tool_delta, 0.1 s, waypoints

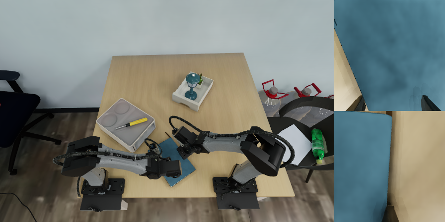R 59 916 368, -27 93 24, 78 6 62, 0. L -40 890 281, 13 90 41, 92 -26 28, 65. Camera 930, -2 83 56, 100 3 0

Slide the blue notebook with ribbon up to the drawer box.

R518497506504502494501 L518504491497502495499
